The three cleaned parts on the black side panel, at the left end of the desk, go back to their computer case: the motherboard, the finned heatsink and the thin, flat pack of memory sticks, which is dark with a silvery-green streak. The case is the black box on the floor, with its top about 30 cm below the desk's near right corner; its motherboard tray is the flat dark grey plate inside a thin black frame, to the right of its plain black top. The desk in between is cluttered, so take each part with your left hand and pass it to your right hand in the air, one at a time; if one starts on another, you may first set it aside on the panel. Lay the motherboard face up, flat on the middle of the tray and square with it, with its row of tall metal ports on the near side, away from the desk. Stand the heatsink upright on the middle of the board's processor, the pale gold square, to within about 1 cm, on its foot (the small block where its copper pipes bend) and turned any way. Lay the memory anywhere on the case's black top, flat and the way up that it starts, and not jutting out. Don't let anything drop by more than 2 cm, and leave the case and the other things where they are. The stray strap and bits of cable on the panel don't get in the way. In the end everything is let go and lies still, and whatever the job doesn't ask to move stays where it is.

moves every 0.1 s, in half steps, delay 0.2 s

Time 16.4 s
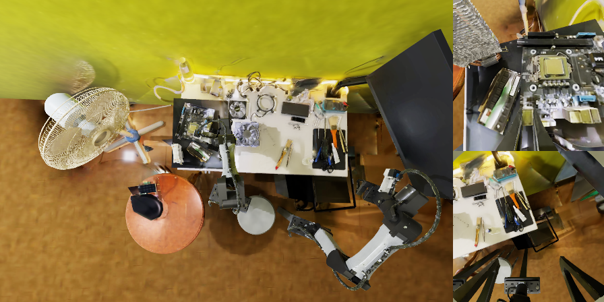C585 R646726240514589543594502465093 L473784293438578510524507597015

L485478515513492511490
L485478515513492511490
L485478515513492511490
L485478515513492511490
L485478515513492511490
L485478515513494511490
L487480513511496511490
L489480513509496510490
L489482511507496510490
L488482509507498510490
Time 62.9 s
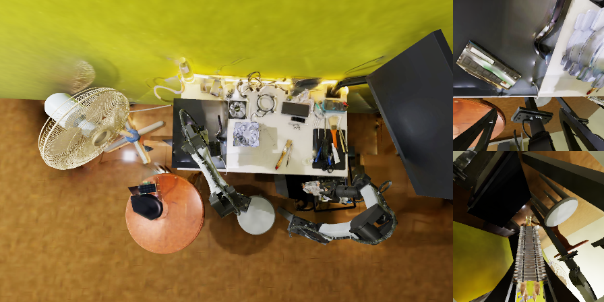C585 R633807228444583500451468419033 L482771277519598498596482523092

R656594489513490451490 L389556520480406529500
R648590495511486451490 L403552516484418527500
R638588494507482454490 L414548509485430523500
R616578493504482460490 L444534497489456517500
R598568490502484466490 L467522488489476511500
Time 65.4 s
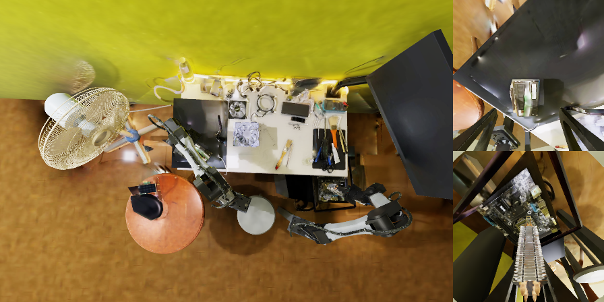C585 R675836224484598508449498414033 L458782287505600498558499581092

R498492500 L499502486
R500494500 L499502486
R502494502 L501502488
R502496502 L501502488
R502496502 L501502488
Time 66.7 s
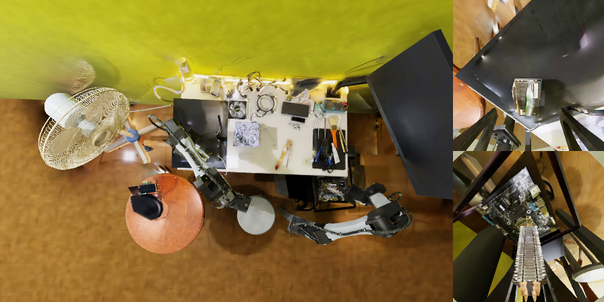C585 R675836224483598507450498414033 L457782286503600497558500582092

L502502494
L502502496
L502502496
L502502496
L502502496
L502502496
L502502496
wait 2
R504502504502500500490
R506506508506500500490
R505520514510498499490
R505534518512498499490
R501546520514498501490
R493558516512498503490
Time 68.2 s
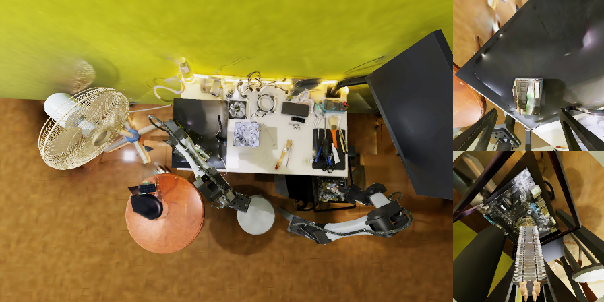C585 R675836225484598508450499413033 L458782285504600496558501582092

R489556513510500505490
R491548511510500505490
R492536508508500504490
R492528506506500504490
R490522499500502506490
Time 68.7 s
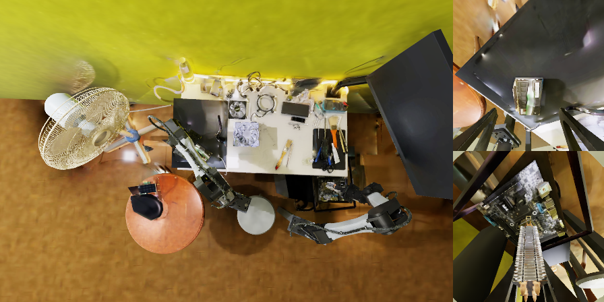C585 R675841227484598513451503413033 L458782285504600496558501582092

R486520493496502506490
R486520493496502506490
R486520493496502506490
R486520493498502506490
R486520495498502508490
R488518495498502506490
R490514495498502506490
R492514496
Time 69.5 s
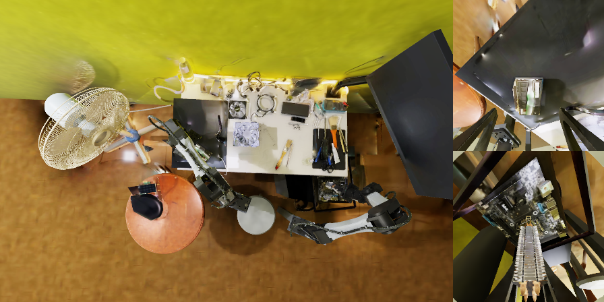C585 R675842227483598513451503413033 L458782285504600496558501582092

R492514496
R494514496
R494514496
R494514496
R494514496
R494514496
R494510496
R496506498
hold
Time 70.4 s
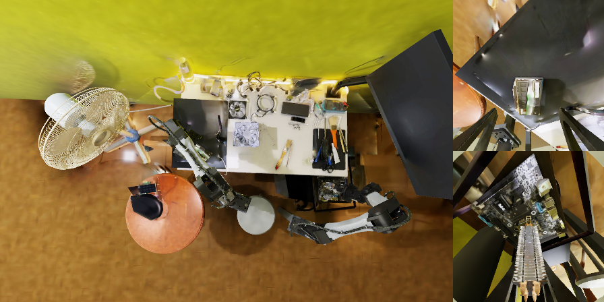C585 R674844226482598512451501413033 L458782285504600496558501582092

hold
R498502504502502502490
R496500506504502502490
R496500506
R496500506
R498504504
R500506500500502500490
R502506498
R502506500
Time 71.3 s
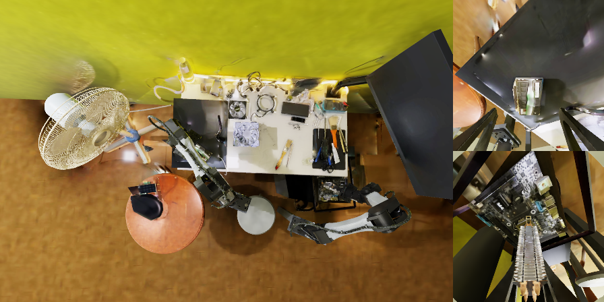C585 R673844227481597512451501413033 L458782285504600496558501582092

R502506498
R500506500
R500506500
R502506500
R502506498
R502506498
R502506500
R502506500
R502506500
R502506498
R502506498
R502506498500500498540 L498506502
R500506500500500498540 L496512502500498502500
R500506500500500498534 L492532504502498506500
R502504500 L488550507504498508500
R502500498 L488562509504498508500
R502496498 L489564513504498506500
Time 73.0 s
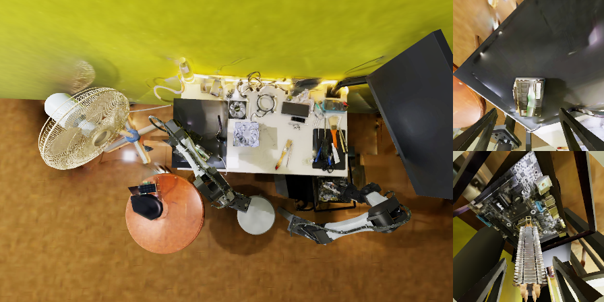C585 R673844227481597512450501413072 L458785284504600495558502582092

R504478498 L489556515502498506500
R504458498 L491554513
R506430496 L495550510
R512406497 L496546508498500500500
R510406497 L498536508
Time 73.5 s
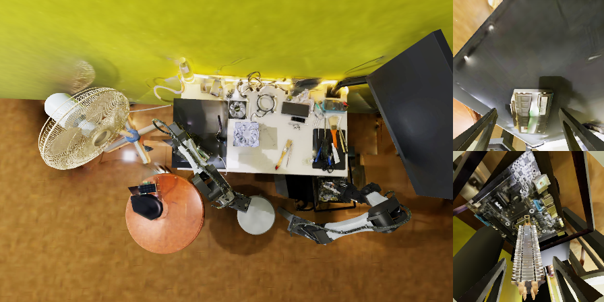C585 R673843226480597512450500413072 L458793283501600496557503582092

R502418492 L498528508498500498500
R495444486 L500514508500500498500
R495460486 L502504508502500498500
R499472490 L502504508
R504478492 L502504508
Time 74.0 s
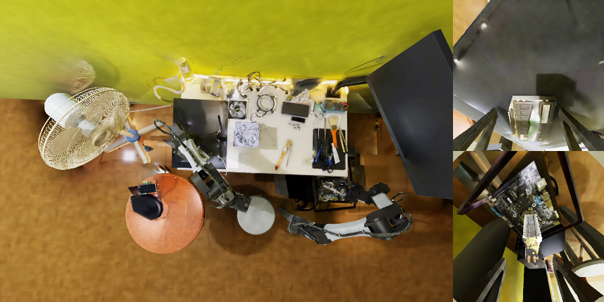C585 R675829227481597513450502413072 L457796284501600496557503582092

R508480496 L502504508
R510480497 L502504508
R512480497 L500504508
R512480499 L500504508
R512480499 L500504508
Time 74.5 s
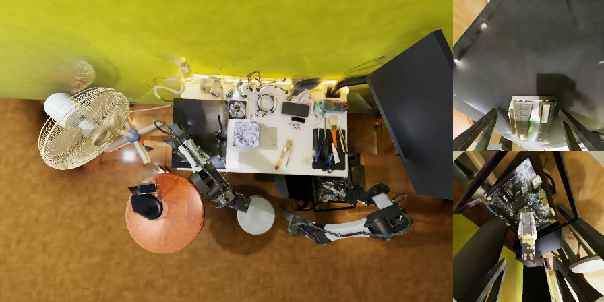C585 R673829226479597511450499413072 L457796284501600496557503582092

R512480499 L500504508
R512480499 L500504508
R512480499 L500504508
R510484499 L500504506
R504492498 L498504504
R498500496 L498504504
R496502496 L498504504
R496502496 L498502504
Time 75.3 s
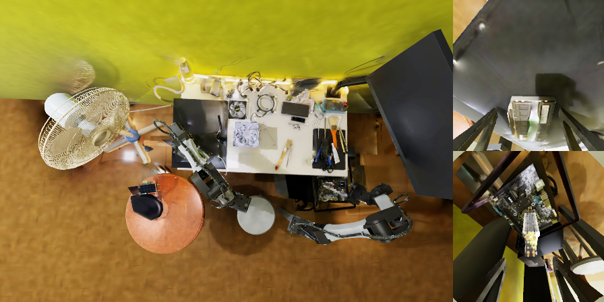C585 R675826227482597513450502413072 L457796284502600496557502582092

R496502496 L498502502
R496502496 L498502502
R496502496 L498502502
R496502496 L498502504
R496502496 L498502504
R498502496 L498502504
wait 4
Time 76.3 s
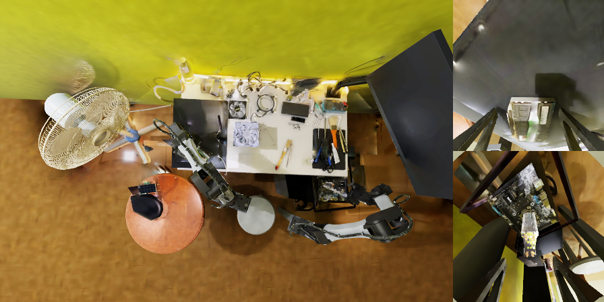C585 R675826226481597513451502413072 L457796284502600496557502582092

hold
hold
R492492498502496502521 L498502500502502500460
R484484497504492504521 L498504500502502500460
R463456488510478503511 L498504502502502500460
R449430483516466501500 L498504502500502502460
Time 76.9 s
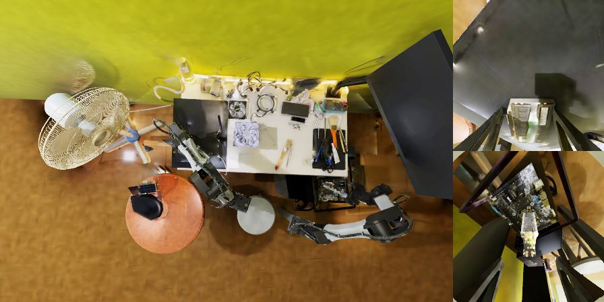C585 R675826226481597513451502413082 L457796285502600497557502582074

R433412484522456499500 L498504502500502500460
R429408488526448495500 L498504502500502500460
R422416497528440492500 L498502500
R416424505529436490500 L500498500
R419432519531432486500 L502476498
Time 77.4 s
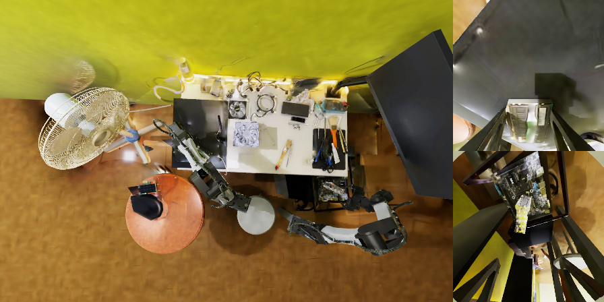C585 R665813223480596518468511406092 L457796285502600497557502582065

R420436531531428484500 L504452498
R426442540533426480500 L518418497498502496490
R431446546533426478500 L534390494498502492490
R435450552535426474500 L568366496497504486490
R441452557535428474500 L598354498497504480490
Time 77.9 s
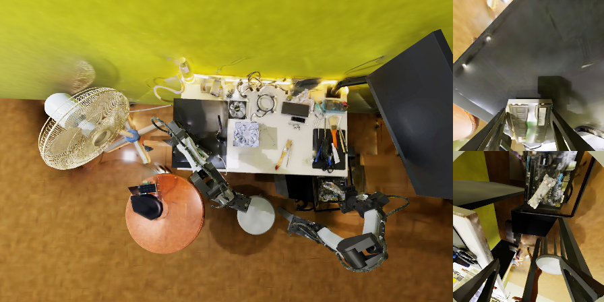C585 R650797225483594528511530405092 L456793286502600497557502582065

R448452565536428470500 L632362498495506478490
R450450569538430468500 L652376495493506476490
R450450573540430466500 L666402494491506480490
R450446575540432466500 L670420498493506484490
R448444577542432466500 L670442502497506490490
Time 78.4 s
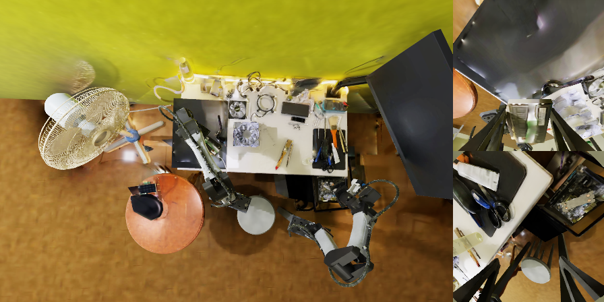C585 R636786234484591539561540432093 L475766293509600499562495578065

R448440579544432463500 L669454508502506496490
R449432583548432461500 L667460516510506499490
R447424587550432459500 L664462525520506501490
R445418593552434459500 L662462525526506501490
R444410599556436457500 L658460525532504500490
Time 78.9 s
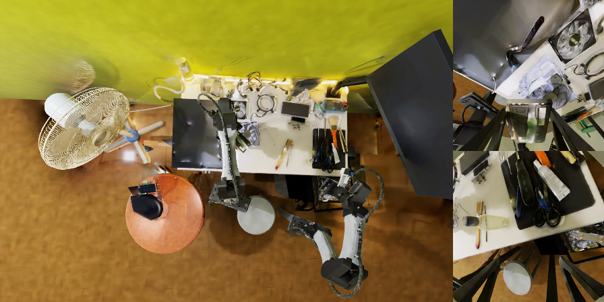C585 R624778244482584551590534474093 L511759298512599498572493569065

R442412602558438457500 L660472525530500496490
R440416602557440455500 L662486525526498495490
R430422604558440457500 L657504521520494491490
R420428609558440461500 L657520519515490489490
R410434607556440465500 L629532511510490491490
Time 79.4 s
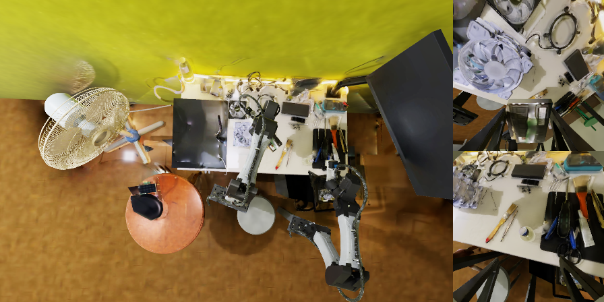C585 R610768256476575562597513522093 L548755300516598509579482559065

R402436604556442467500 L607532508508490492490
R407438591553452473500 L559516511506492496490
R415442581549460479500 L525504513506494498490
R447454559535476490500 L496494504504494502490
R471462546524488497500 L485490491500496502490
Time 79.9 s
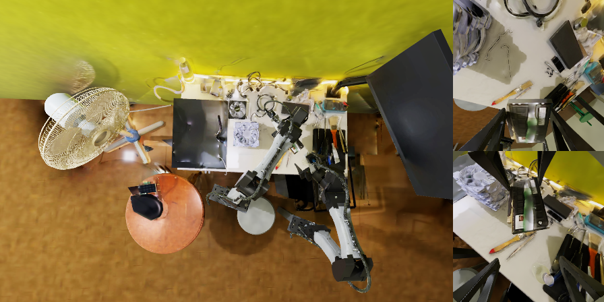C585 R593764268465567566582489556093 L572762299520597510578478558065

R488464529518494501500 L485492491
R491464517516496503500 L486490493
R491464517514498503500 L488490495
R491466517514498503500 L488490495
R491470517512498503500 L488490495
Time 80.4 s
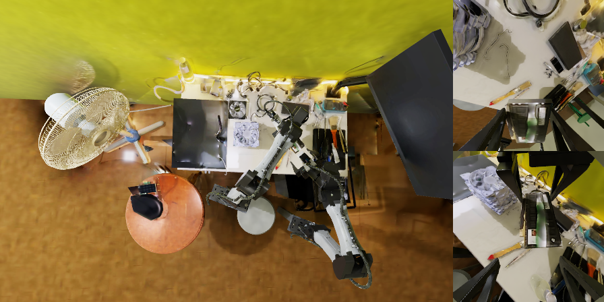C585 R587762271461563567576480562093 L573763299520597510577478560065

R491472517512498503500 L488490495
R491474517512498503500 L488490495
R491472517512498503500 L488490495
R491474517512498503500 L490490497
R491474517512498503500 L490492497
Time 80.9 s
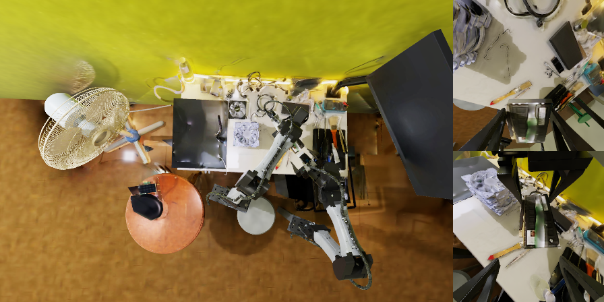C585 R587762271461563567576480562093 L573763299520597510577478560065

R491474517512498503500 L492496498
R491474517512498503500 L492498498
R491474517512498503500 L492498500
R491474517510498503500 L492498500
R493478512510498501500 L492500500
R495482510506498502500 L492498500
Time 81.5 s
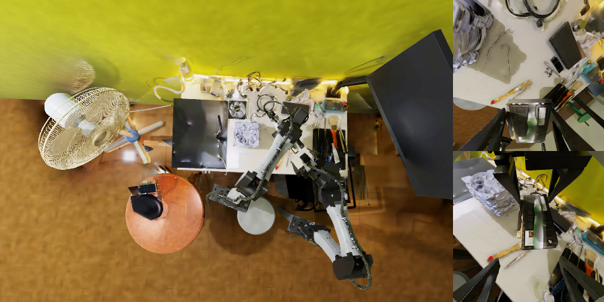C585 R587761272461562568576479562093 L572762298520597510577478560065

R494484508506498502500 L492498500
R494486508 L492498500
R494486508 L492498500
R494486506 L492498500
R494488506 L494498500
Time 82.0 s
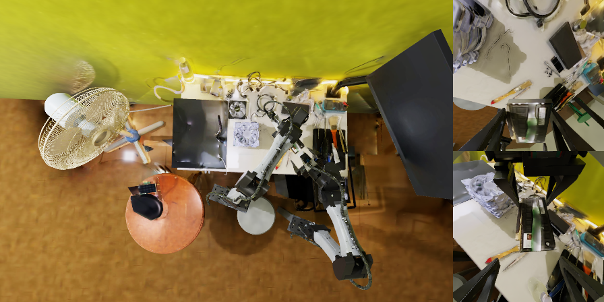C585 R587760272461560570576478562093 L572762298520597510577478560065

R494488506 L496498500
R496488506
R496488506
R496488506
R494488504
R494488504
R494488506
R496488506
R496488506
R495486512
R493484518504496502500
R486488535504494498500
R481498549500492496500
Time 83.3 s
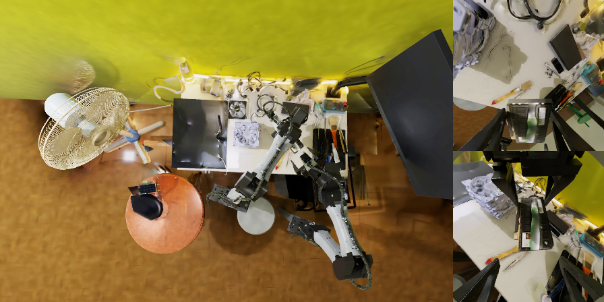C585 R587759273460559570576478562093 L571761299520597511577478560065

R477510557502494496500
R479512559506498496500
R483516547
R486514541504504498500
R494508528
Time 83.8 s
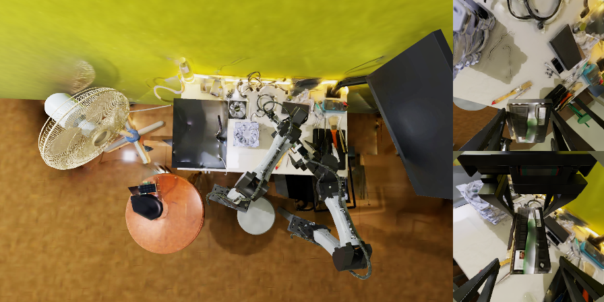C585 R584760281459559569573476564093 L571761299520597511577478560065

R497504520
R498510504496502500500
R498518492490502503500
R498518492490502501500
R498520492490502501500
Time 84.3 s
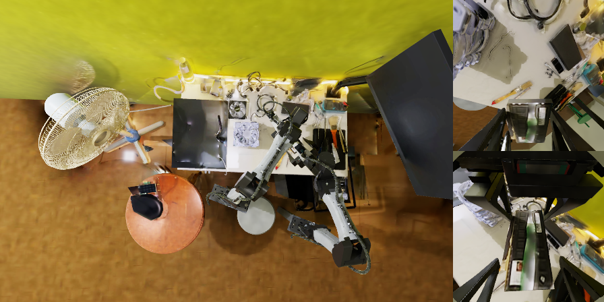C585 R583761284459558570573474563093 L571761299520597511577478560065

R498518492492502500500
R500516494492502500500
R500516494492502500500
R500516494492502500500
R500516494492502502500
R500514496494502502500
R498514496494502500500
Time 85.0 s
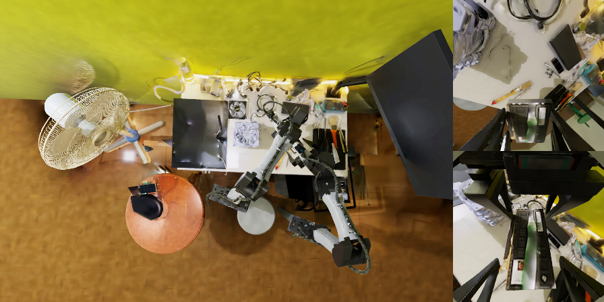C585 R583761283459559570573475564093 L571761299520597511577478560065

R498514496
R500514496
R500514496
R500514496
R500514496
R500514496
R500514496
R502514496
R502512498
R502510498
